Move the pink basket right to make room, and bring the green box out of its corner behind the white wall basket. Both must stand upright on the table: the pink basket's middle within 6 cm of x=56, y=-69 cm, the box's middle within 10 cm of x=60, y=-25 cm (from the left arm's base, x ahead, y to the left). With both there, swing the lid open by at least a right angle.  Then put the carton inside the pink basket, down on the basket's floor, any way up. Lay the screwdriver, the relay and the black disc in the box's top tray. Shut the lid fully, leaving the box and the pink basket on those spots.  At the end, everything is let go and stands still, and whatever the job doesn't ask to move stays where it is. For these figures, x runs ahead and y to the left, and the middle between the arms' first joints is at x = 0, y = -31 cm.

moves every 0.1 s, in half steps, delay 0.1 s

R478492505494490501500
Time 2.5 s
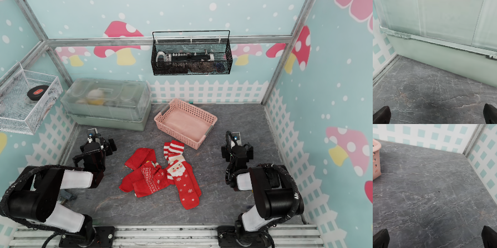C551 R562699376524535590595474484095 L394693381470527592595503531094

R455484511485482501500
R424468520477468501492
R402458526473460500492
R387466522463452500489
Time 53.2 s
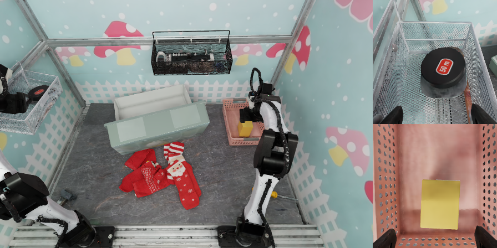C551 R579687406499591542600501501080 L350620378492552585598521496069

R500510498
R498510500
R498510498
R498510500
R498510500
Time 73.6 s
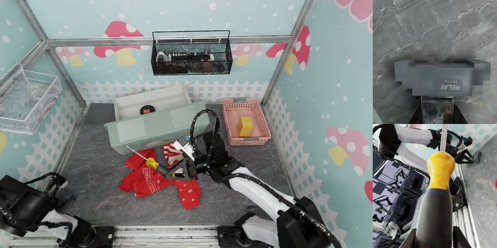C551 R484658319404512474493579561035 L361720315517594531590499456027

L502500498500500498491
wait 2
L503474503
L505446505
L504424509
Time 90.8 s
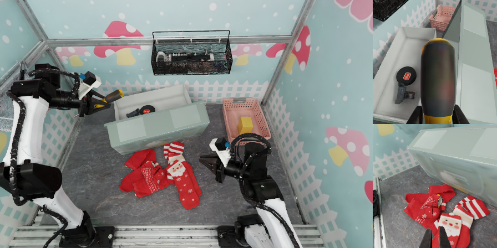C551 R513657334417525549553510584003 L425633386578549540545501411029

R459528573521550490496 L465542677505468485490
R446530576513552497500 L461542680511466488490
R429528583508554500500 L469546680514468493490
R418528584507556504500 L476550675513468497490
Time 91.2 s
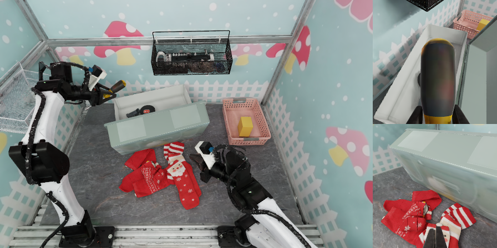C551 R500662339424526559562501579000 L421645412574545551558496419029

R423518581509556506500 L513552644515478505490
R432500577512554509500 L549556615513488513490
R455468566517548516500 L582558575512500519490
R468456554518540518500 L594556555513506523490
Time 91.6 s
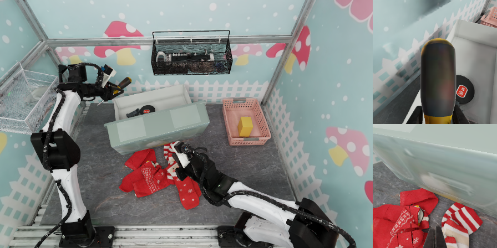C551 R483670348437529572575498566000 L429659431569548555562501421029

R490466537513530515500 L585566543511508525490
R501478525508520510500 L575572543513508525490
R507486516505514507500 L540578542511506523490
R506492511503510505500 L515580536508504518490
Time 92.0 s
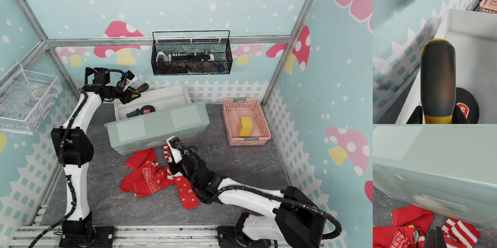C551 R482667351441524578580499560000 L442671434568554550556507417029

R504496509503510503500 L491568531507502514490
R504498509502508502500 L478560526508502512490
R503500507502506502500 L474560523506500510490
L473570521502500509490
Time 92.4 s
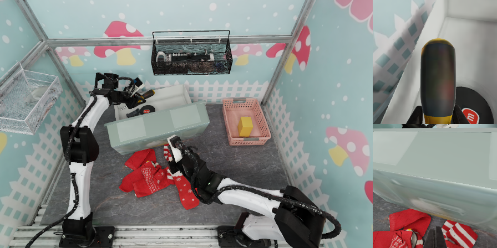C551 R482667352444522580582500558000 L442681436566557548553510416029

L473580523500498510490
L473584521498498510490
L476578517498498510490
R498504498 L476570515498498510490
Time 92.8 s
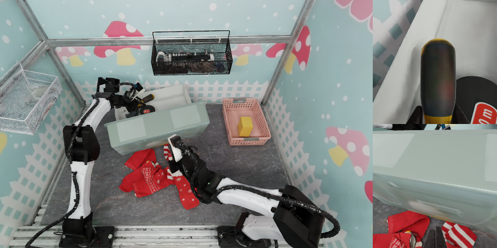C551 R483666352444521580582500557000 L441690438565559547552511415029

R498504498 L479550514500498508490
R500504498 L481550510498496508490
L480550508494496507490
L480552506494496507490
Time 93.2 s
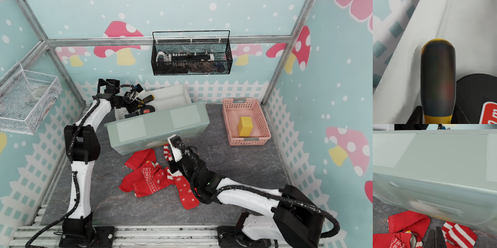C551 R482666352444521580582500557000 L441690439565559549552513415029

L481552504492496507514
L481552504492496507513
L481550502490494506510
L487552493487496505500
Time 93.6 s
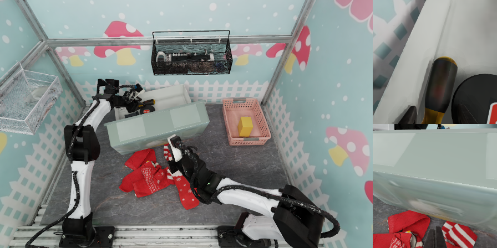C551 R482666352444521580582500557000 L440689440565557550551515416041

L490550492487496505500
L490548492487496505500
L492526488489496506500
L494504482489496506500
L495480476489496506500
L498456473489496504500
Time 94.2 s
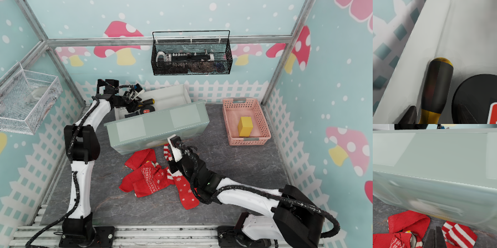C551 R482666352444521580582500557000 L440689440565557550552515416041

L501432469491496504500
L505410466
L511394470
L514378474505502495500
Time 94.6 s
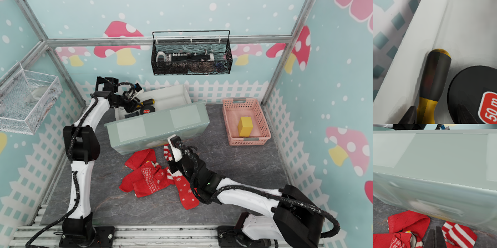C551 R482666352444521580582500557000 L437686437561564547554510416041

L514390481510502494500
L514412485510502492500
L514436485508502493500
L513434487508502493500
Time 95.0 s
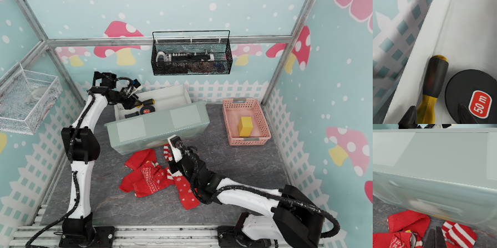C551 R482667352444521580582500557000 L437683436560565546554510416041

L515426489510502492500
L514422491512502492500
L514422493514502493500
L512428492514504493500
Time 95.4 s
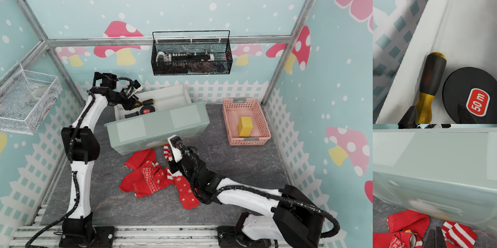C551 R482667352444521580582500557000 L437681435560564547555510417041

L511444494511504494500
L511474498505504495500
L508504502
L503516505
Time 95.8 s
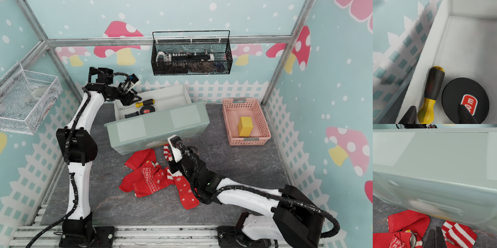C551 R482667352444521580582500557000 L439671434563560550553513416041

L501520504
L499520506
L499522506
L499522506
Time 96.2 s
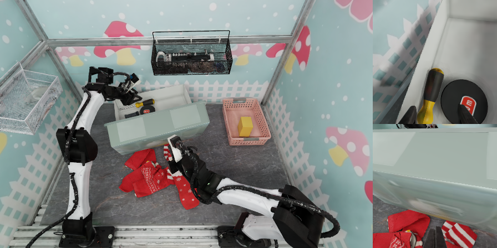C551 R483667352444521580582500557000 L439671434563559550553513416041

L499520504
L498514502
L498504500
hold
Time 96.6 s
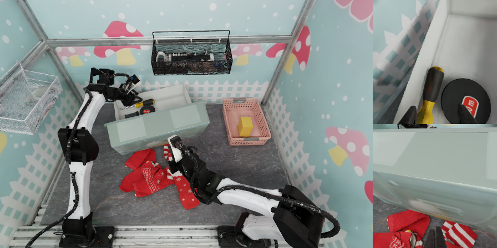C551 R483667352444521580582500557000 L439674435563560549553512416041

hold
L478484489502494498500
L457470480503490495500
L426438463506480489500
L398382459518474483500
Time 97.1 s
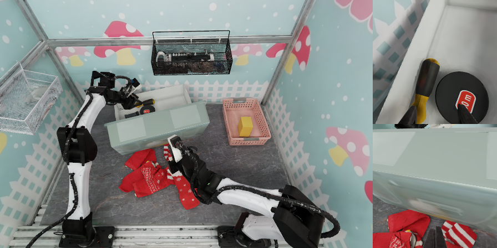C551 R483667352444521580582500557000 L436680431563563546556505417041

L378348457527470481500
L376342457529470480500
L397378445527470481505
L416420435522470482505
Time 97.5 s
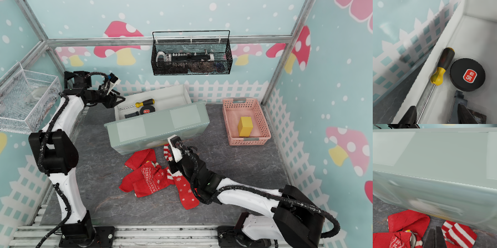C551 R483667352444521580582500557000 L415661424558552563570508429043

L442458430520472484509
L453466434523472489507
L462472439526472491511
L462474440530468494508
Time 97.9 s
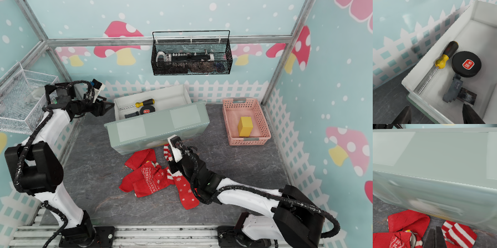C551 R483667352444521580582500557000 L408663408552546573581503441057

R490488526 L455480435531466497513
R482478555 L448486429531464497509
R470456579 L440492417532464495517
R464438590 L439496407530466492513
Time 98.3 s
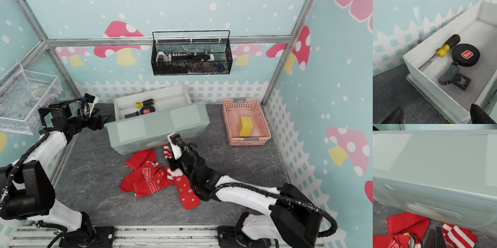C551 R481665358445522581583500556000 L403667396543539581588504452073

R460428588 L451498405525476489517
R461430584 L464496410521484488511
R463432594 L482490433517494489510
R465432603 L495492448512500492505
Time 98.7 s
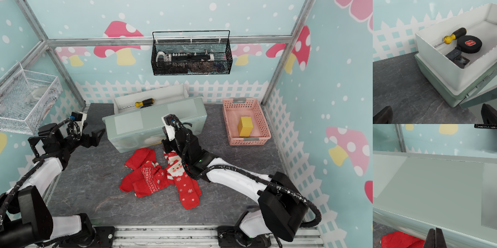C551 R475653373444523579582501558000 L397671380536531588593500462093

R464444609502500498500 L502488472511502496500
R463456611 L501488484508502500500
R463472613497500495500 L500488492508500500500
R463486613493500492500 L497486493506498501500
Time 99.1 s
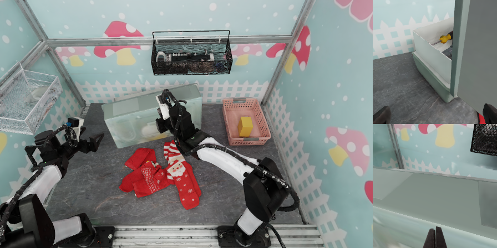C551 R470645388444522580582501557000 L397671378538529588592498461094

R465514613488498489500 L495488493506498501500
R467540612485498486500 L495490493506498501500
R471576604477500483500 L495492493
R473604596474500480500 L498494498
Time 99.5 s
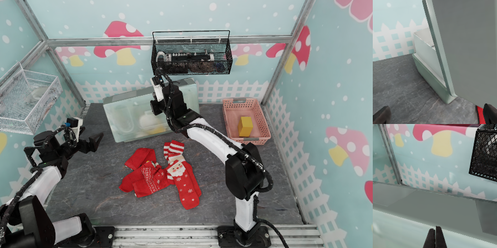C551 R464641406444524579582501557000 L397670377538527589592499461094

R475632585468500477500
R477654579465498474500
R483668570463498471500
R486674563461500471500
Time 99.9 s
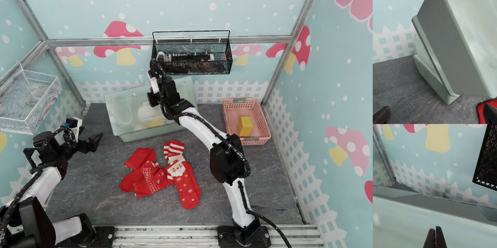C551 R459652421446534577582501557000 L397669377537526589592500461094

R495660542465500474500
R498644526468500477500
R504616509474498480500
R505586505479498485500
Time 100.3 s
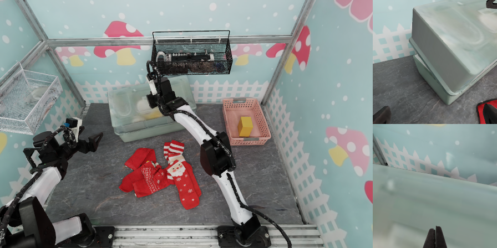C551 R457663425449543574582501557000 L397669377537526589592500461094

R506568501484498488500
R503556503488500491500
R503554503490500492500
R503554503490500492500
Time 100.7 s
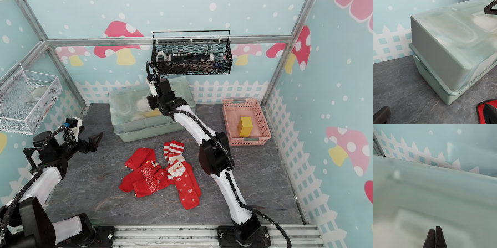C551 R458665425449546573582501557000 L397669377537526589592500461094

R509524496490500492500
R515490487492500492500
R527456471495500495514
R535424461500500500508
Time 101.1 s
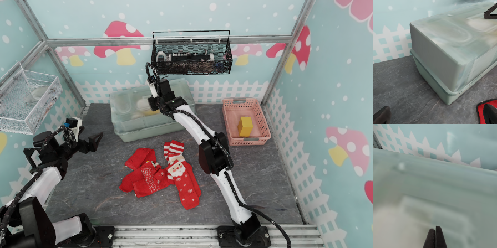C551 R459669424451552570582500557002 L397669377537526589592500461094

R548420449505502503512
R558414443511502506505
R564410440518504512518
R563406444525504516514
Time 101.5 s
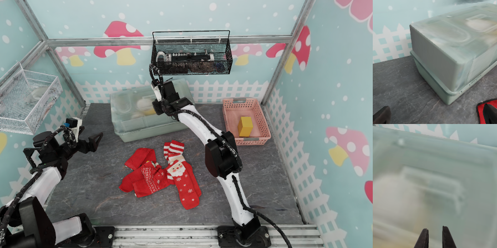C551 R470670412455560566583500556023 L397669377537526589592500461094

R571402438531504519525
R578396433534504522518
R591390422536504522531
R598386415540504525522
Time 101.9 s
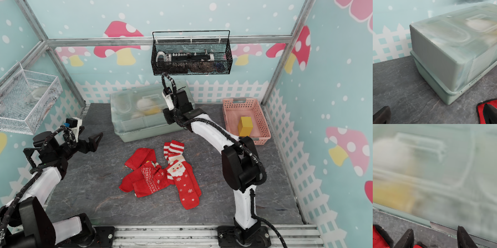C551 R483669400456559568584500554054 L397669377537526589592500461094

R599390413540504523531
R595396414538504523520
R572406434535502520520
R554420448531500517510
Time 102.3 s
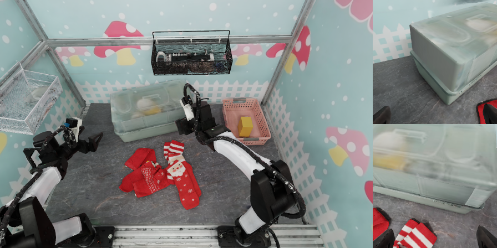C551 R501663385456550575587501550088 L397669377537526589592500461094

R524434473526498514505
R507446487522498511500
R497450497519498508500
R496452499519498508500
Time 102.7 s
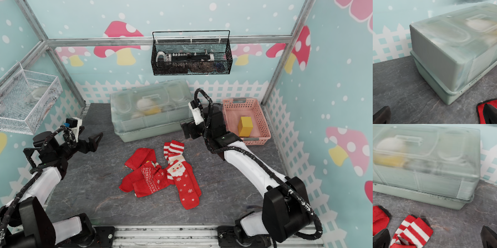C551 R505661382455547576587501550093 L397669377537526589592500461094

R496450499519498508500
R496452499519498508500
R496454499517498508500
R496462499513500507500
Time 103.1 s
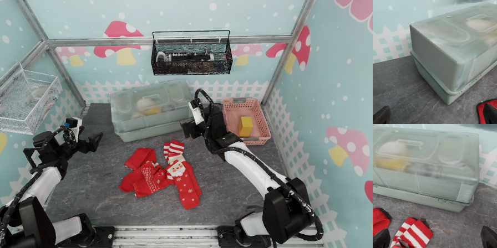C551 R505657382454542578586500550093 L397669377537526589592500461094

R498478500507500504500
R500494500
hold
R500506500
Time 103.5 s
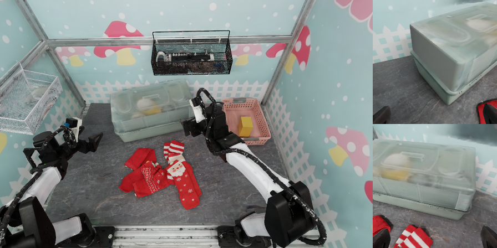C551 R505654382453538580586500550093 L397669377537526589592500461094

R500506500
R500506500
R502506500
R502506500
R502504500
R500504500
R500504500
R500504500 L511490525495496503480
L522480550491492504480
L537460592485486505460
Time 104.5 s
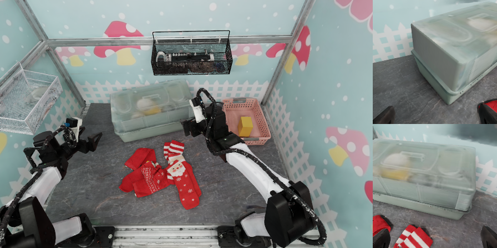C551 R505654382453538580586500550093 L399669379536528589592500462074

L543448622480480506463
L539456638474474507460
L533472638470470508468
L521502636468472507471
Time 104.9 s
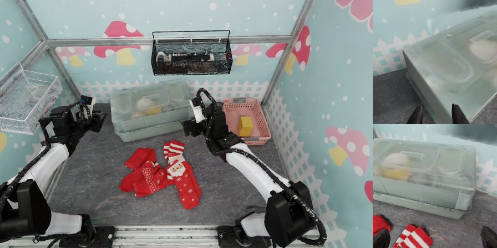C551 R505655382453538580586500550093 L409657401531535588594501466015

L516524632468474507485
L510542625468478505500
L511548619470482506500
L507554588476488505500
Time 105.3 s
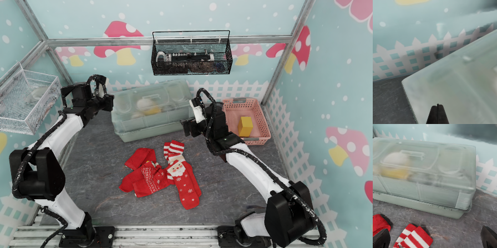C551 R505655382453539580586500550093 L413660426521548585597501475000

L507562561481492504500
L502566527485494503500
L502560517492496500500
L502550511
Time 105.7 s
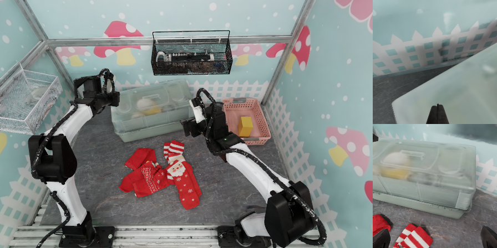C551 R505655382453539580586500550093 L413668430518554582598501478000

L504550511
L504544509
L505538507
L505532507
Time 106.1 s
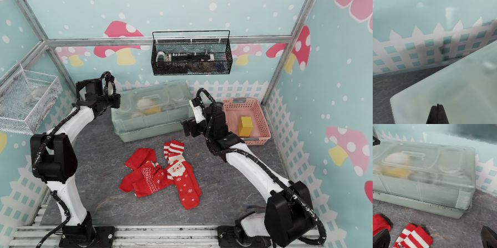C551 R505655382453539579586500550093 L413670431518553583598501478000

L505530507
L505530507
L505530507
L502502498
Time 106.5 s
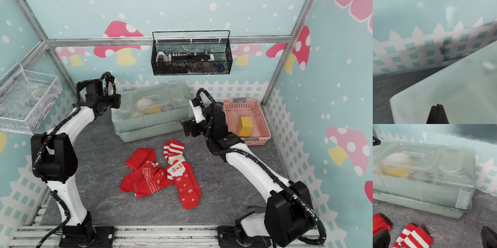C551 R505655382453539579586500550093 L413671432518552584598501479000

L501474488
L485454458498504500521
L472436430504508499521
L457430396513514495540
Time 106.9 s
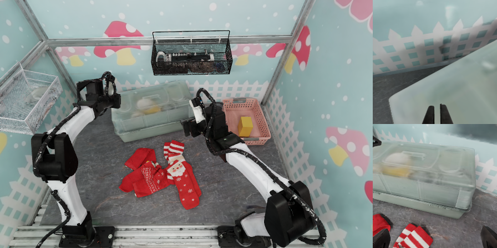C551 R505655382453539579586500550093 L413671428519554582597500477021

L444424381524518495534
L442424389532520495540
L453424404538522496532
L473428429535522497532
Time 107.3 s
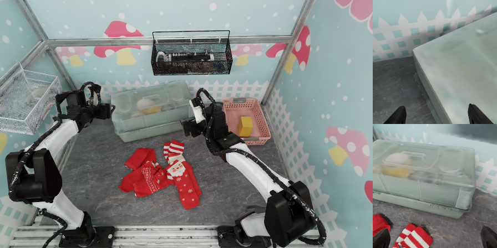C551 R505655382453539579586500550093 L402667407525548584596497473082

L484434443531522499518
L497438469527518500507
L504448482520514500500
L508454493518510502500
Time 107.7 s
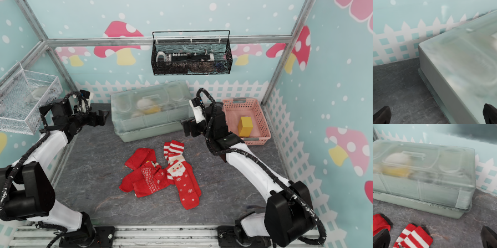C551 R505655382453539579586500550093 L400664403531542586595497468094

L505458495514508503500
L501462494514506503500
L502464492512506503500
L499464494512504503500
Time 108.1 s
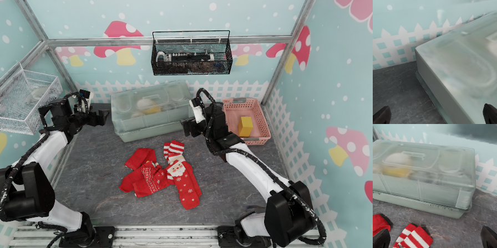C551 R505655382453539580586500550093 L401661403533539586594498465094

L499474496508502502500
L498488498
hold
hold
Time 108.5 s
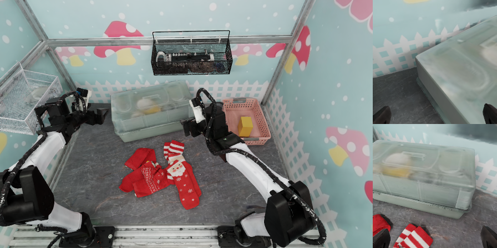C551 R505655382453539580586500550093 L401658402533536587593500464094

hold
hold
hold
hold
